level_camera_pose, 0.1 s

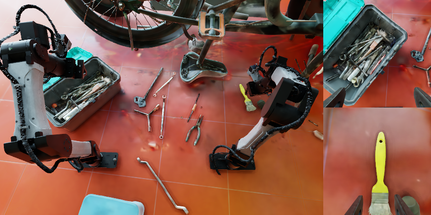R 450 794 489, -5 97 25, 98 1 17, 42. L -349 547 433, 2 89 46, 100 -1 -4, 94. Camera 860, -1 89 45, 100 1 0
R613698372495597525598501517042 L413637358502589546600499496094

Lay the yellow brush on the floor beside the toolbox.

R613705374496597525599500516036
